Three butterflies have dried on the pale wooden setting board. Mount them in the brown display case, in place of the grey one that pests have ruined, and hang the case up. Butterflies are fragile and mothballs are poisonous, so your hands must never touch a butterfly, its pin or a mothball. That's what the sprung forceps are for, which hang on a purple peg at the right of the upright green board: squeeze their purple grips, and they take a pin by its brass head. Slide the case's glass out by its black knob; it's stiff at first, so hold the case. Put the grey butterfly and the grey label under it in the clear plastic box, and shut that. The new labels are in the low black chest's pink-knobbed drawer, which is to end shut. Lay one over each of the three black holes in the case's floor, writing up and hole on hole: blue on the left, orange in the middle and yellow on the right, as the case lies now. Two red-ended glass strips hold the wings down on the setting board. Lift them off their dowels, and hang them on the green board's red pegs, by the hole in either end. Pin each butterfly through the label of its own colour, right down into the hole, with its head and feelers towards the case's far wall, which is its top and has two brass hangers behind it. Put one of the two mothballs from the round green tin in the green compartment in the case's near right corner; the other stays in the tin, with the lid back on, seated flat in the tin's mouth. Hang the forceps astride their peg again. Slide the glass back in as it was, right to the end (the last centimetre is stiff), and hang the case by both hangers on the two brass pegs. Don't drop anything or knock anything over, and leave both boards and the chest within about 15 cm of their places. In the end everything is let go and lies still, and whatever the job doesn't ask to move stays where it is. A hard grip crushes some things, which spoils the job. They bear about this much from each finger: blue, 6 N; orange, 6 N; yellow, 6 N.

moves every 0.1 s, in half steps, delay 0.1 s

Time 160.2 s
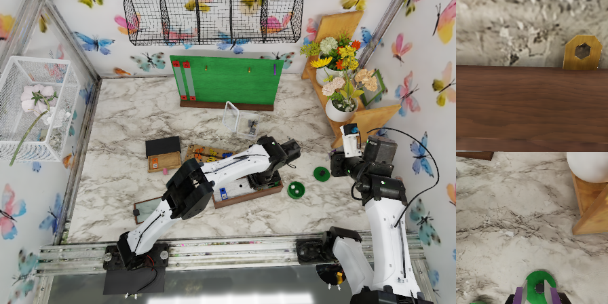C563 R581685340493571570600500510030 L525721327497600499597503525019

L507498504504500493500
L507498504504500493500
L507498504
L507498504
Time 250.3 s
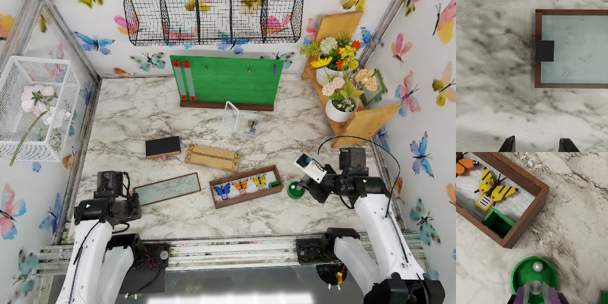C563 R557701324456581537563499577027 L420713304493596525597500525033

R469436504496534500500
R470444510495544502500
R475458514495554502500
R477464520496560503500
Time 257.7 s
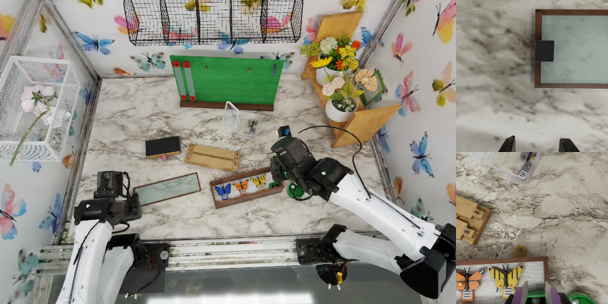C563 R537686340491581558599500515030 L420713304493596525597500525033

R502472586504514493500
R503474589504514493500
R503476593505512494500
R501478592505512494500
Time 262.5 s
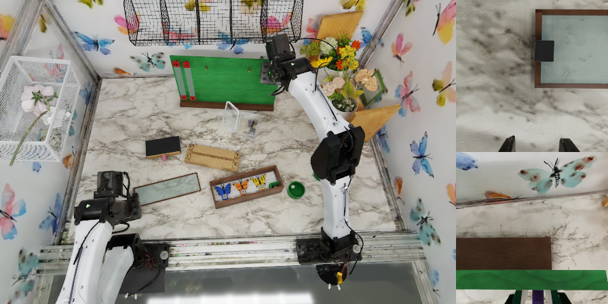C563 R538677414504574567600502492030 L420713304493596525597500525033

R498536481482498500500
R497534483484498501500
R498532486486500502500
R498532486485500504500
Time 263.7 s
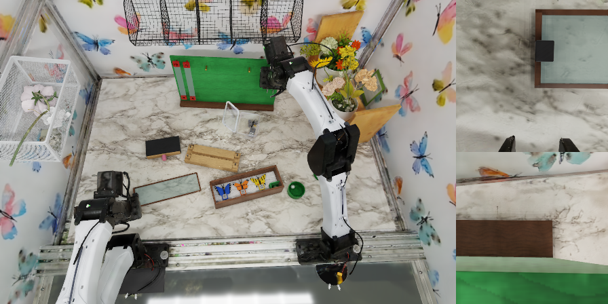C563 R538683412503581559600501493030 L420713304493596525597500525033

R501510494
R500508496
hold
hold
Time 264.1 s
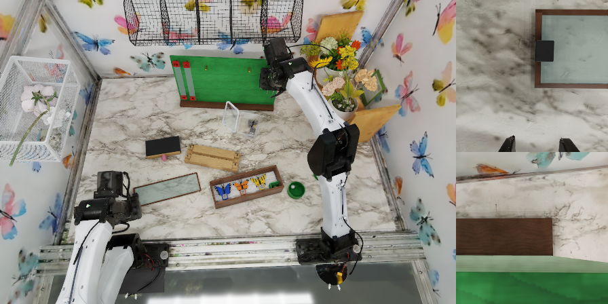C563 R538684412503581558600501493030 L420713304493596525597500525033

hold
R499500497498498499504
hold
R499500497498498499523
R500500496498498499520
R502500496498500499511
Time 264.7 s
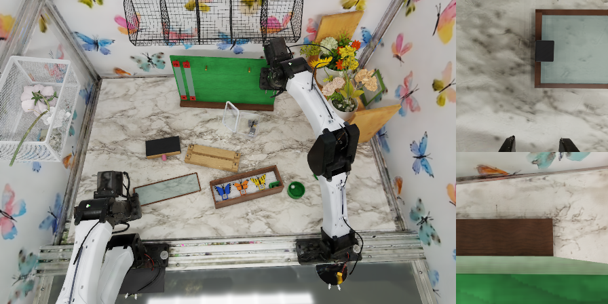C563 R538685412503582558600501493054 L420713304493596525597500525033

hold
hold
R499496502
R496486494
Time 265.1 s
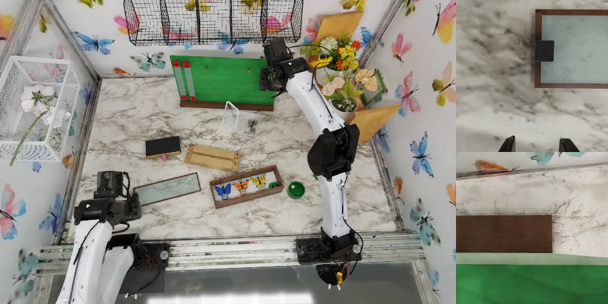C563 R538685411503582557600501493054 L420713304493596525597500525033

R492478485
R494470472
R494462463
R493458443
R493452429506500501500
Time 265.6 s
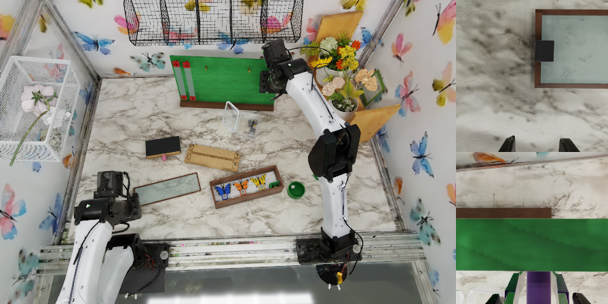C563 R538685404504584554600500493054 L420713304493596525597500525033

R491454419506500501500
R488454422509502500500
R472468430506502492500
R460482433504502484500
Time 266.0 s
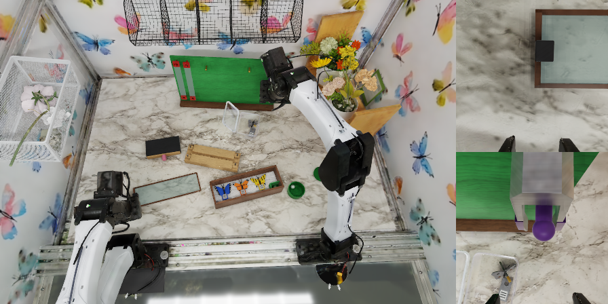C563 R536681392504585553600499495054 L420713304493596525597500525033

R460492446503502481500
R460506446500504473486
R462510447501506467486
R461512453504506464491
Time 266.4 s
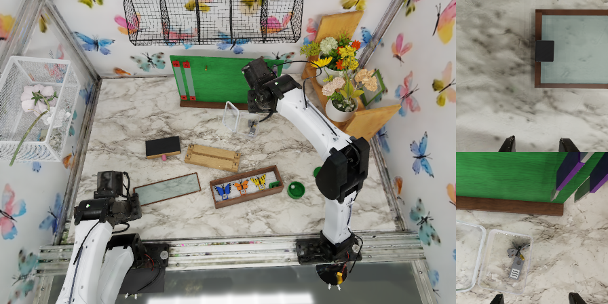C563 R526682384511584553599489498041 L420713304493596525597500525033

R452522458506504461500
R451530464509502460500
R457528470511504461500
R454526470515502461500
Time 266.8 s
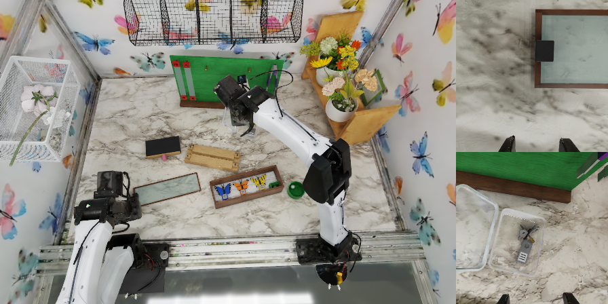C563 R515687376523581555596472502040 L420713304493596525597500525033

R454522472520502461500
R458520477521502463500
R457522483525504463500
R460520491529504465500
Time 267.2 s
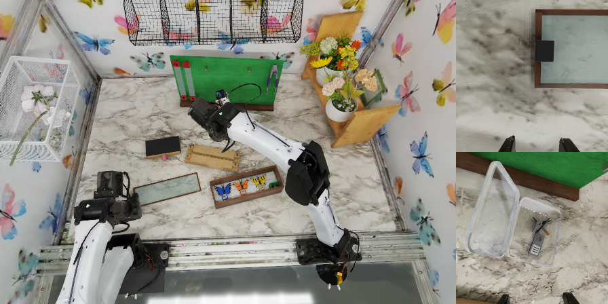C563 R503693371534571562590456501040 L420713304493596525597500525033

R464518496531504469500
R482508500525504477500
R487502504525504481500
R488498510525504486500
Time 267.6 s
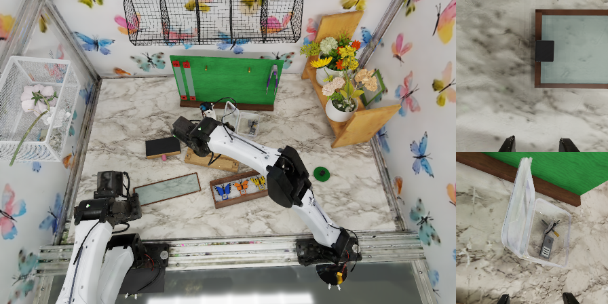C563 R498697370540562567585448498040 L420713304493596525597500525033

R485500513527504487500
R483506507522502487500
R481506506521502488500
R486502506521502490500
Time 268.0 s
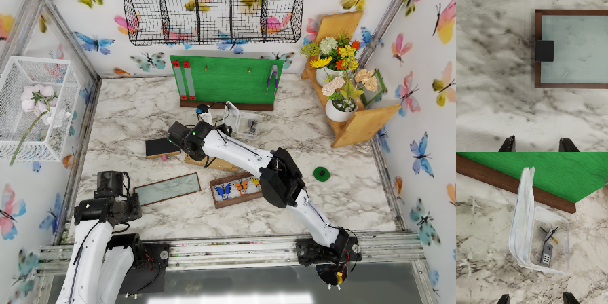C563 R495698371543555572583445493040 L420713304493596525597500525033

R487498507520502492500
R487500507520502492500
R485502508520502492500
R486502506518502491500
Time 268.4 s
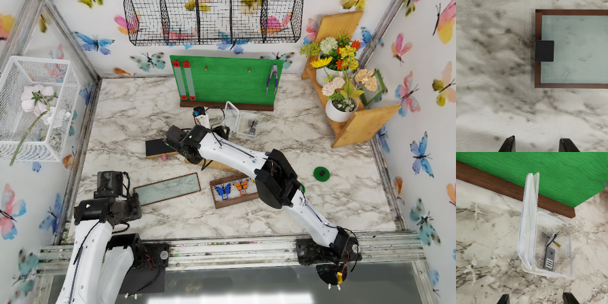C563 R494699372544551574582444489040 L420713304493596525597500525033

R492500503513500491500
R497496501511500492500
R500494500508500493500
R501494498508500493500
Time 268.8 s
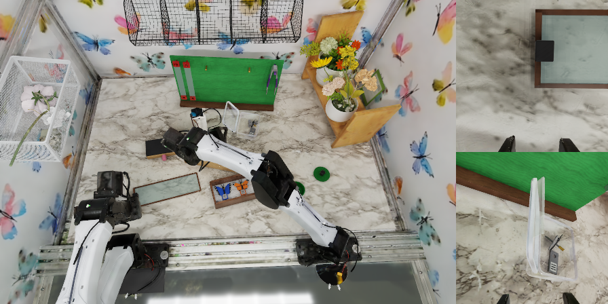C563 R493700372544549575582444488040 L420713304493596525597500525033

R501494498508500493500
R501496498505500494500
R501500498503500495500
R503504499
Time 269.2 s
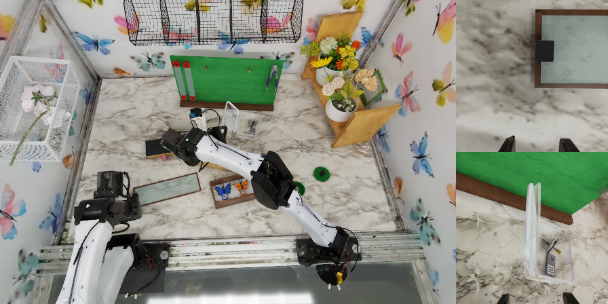C563 R493699372545545577581443486040 L420713304493596525597500525033

R503504499
hold
hold
hold
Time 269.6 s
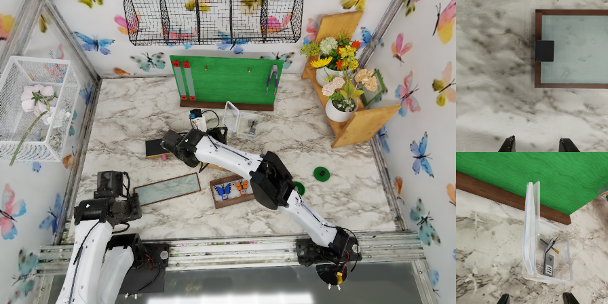C563 R493699372546545577580442486040 L420713304493596525597500525033

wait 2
R503504513
R509510522500502500500
R512518538498504499500
R516524544499506497500
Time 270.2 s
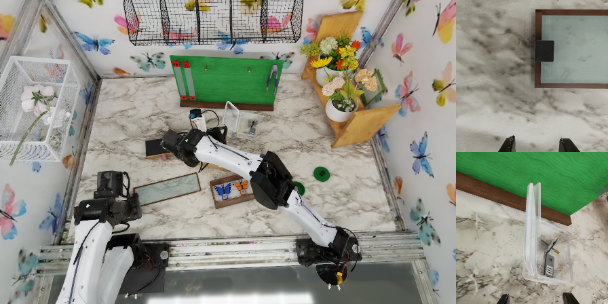C563 R493700374546544577580442486040 L420713304493596525597500525033

R517522542
R518516536
R514508530
R509504522
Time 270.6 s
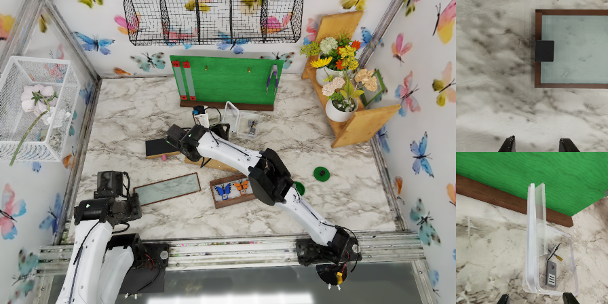C563 R495703378548544576579441484040 L420713304493596525597500525033

R511506519
R513502520
R516504521
R515498519
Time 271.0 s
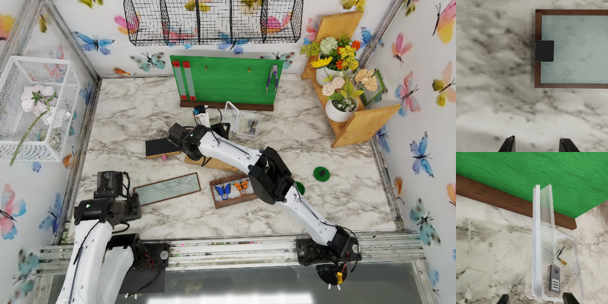C563 R496706380549544575578440485040 L420713304493596525597500525033

R513494520
R512488521
R511488519
R511488514
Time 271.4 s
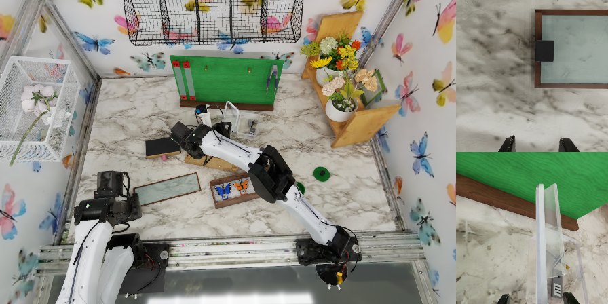C563 R497708382549544575578439485040 L420713304493596525597500525033

R510484512
R507482508
R508482506
R508480506
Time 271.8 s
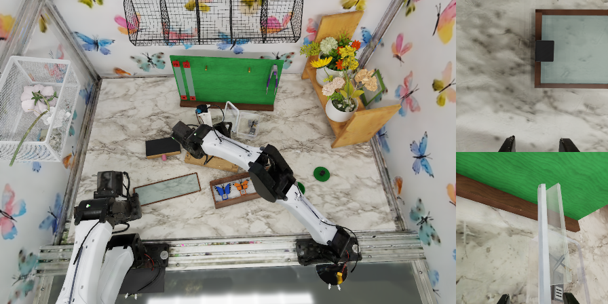C563 R497708383549544576578439485040 L420713304493596525597500525033

R508480506
R506478505
R502474505502500505500
R499478502
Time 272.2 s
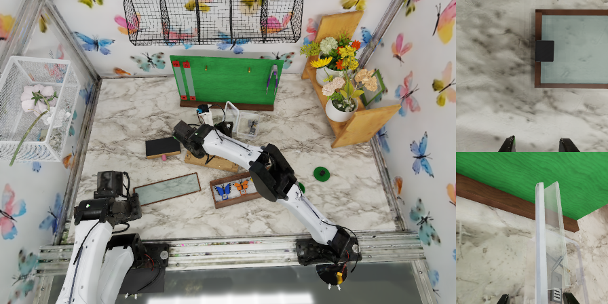C563 R499707383549544575578439485040 L420713304493596525597500525033

R497488501
hold
R498508499
R498508499
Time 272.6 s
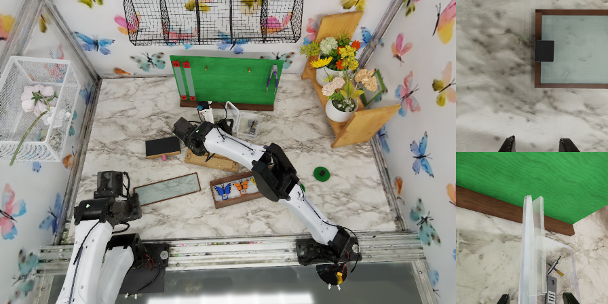C563 R498705383548544576579441484040 L420713304493596525597500525033

R498508499
R498508499
R498506499
R498506499
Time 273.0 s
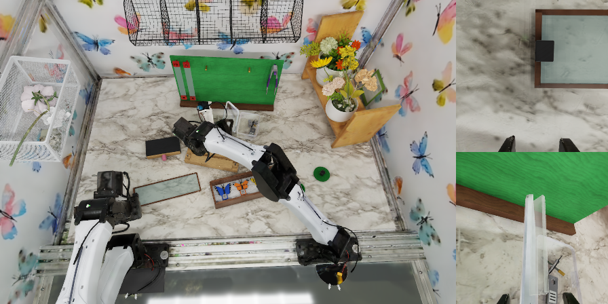C563 R498705383548544576579441485040 L420713304493596525597500525033

R498504499
R500504500
R500504500
R500504500500500500465
R498504499500500500465
R500504500502500505484
R503502499504502511500
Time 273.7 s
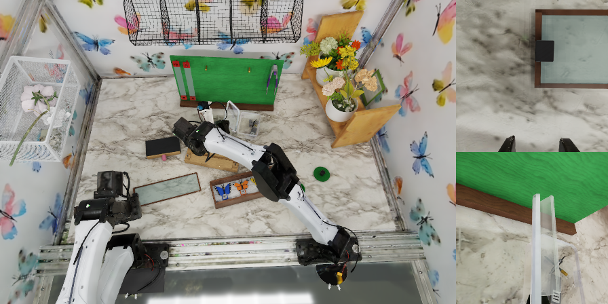C563 R498705383548545576579441485004 L420713304493596525597500525033

R510500498506502523500
R513498497507502535500
R514496498508500547500
R512496504509500554500
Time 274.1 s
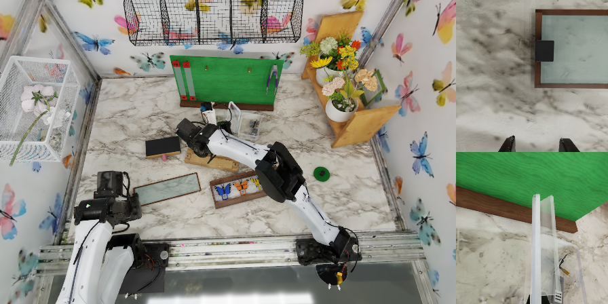C563 R501704382542547577586452482004 L420713304493596525597500525033

R509498504509500558500
R506498505510500561500
R506500505512498562500
R506502505511498564500
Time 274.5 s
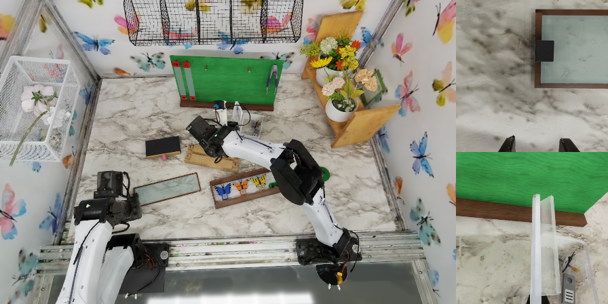C563 R505703381532552579594472480004 L420713304493596525597500525033

R506506505511498564500
R506508505512498562500
R504510504512498562500
R504512502510496561500
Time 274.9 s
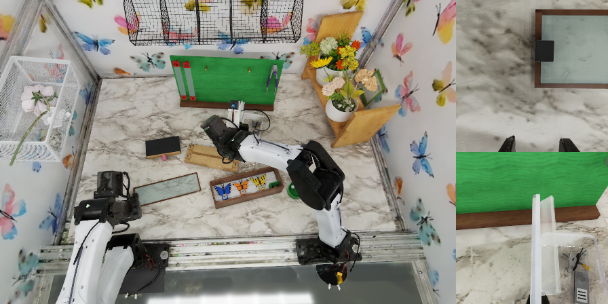C563 R508702381518553582598500479004 L420713304493596525597500525033

R502516501509494563500
R500518500509494563500
R501520498507492562500
R501522498508492560500
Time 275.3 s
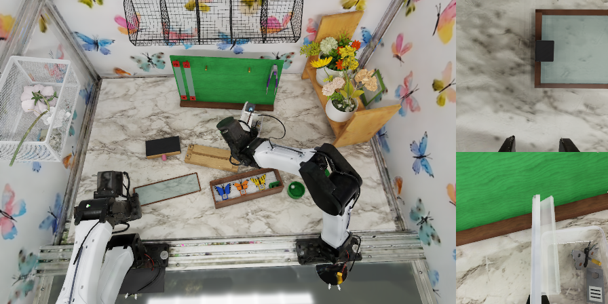C563 R511703381503551586593529479004 L420713304493596525597500525033

R504524496507492557500
R505524494508492555500
R504524493507494553500
R504524493505494547500
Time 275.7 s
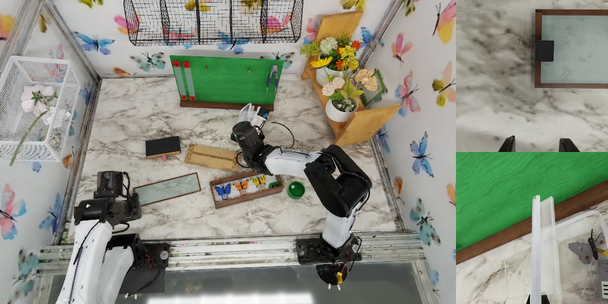C563 R513705381489545589581555482004 L420713304493596525597500525033

R502522492504494538500
R502522492504494536500
R502522492506494537500
R499520493503494530500
